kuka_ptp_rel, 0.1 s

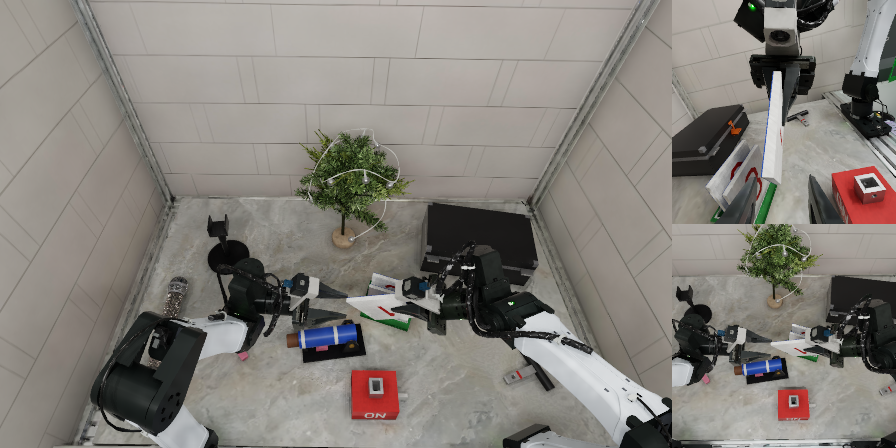R joints 22 70 49 -22 -45 -48, 255 -76 214, 22 84 -50, -97 12 -22, 9. L joints -19 92 34 57 73 13, 255 38 216, -6 -100 -1, -98 6 -20, 38. Camera -129 54 922, 65 -1 -76, 0 -100 1

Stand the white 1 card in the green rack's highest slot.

R: PTP_REL {A1 0.00, A2 -0.15, A3 -0.12, A4 0.14, A5 0.09, A6 0.06}
R: GRIP(0.0)
L: GRIP(39.5)
